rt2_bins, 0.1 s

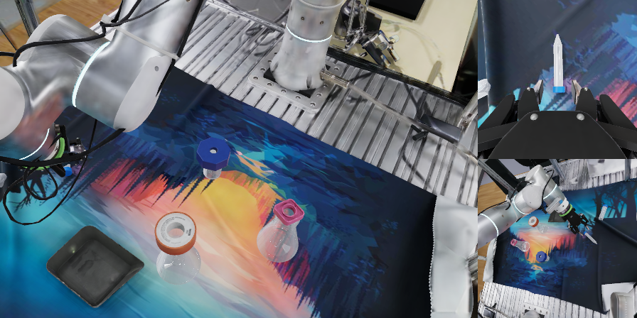R 616 -294 49, -33 -34 -88, -72 69 1, 46. Camera 909 243 782, -56 -24 -79, -50 86 9

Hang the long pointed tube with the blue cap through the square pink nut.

0 128 128 125 128 128 128 135
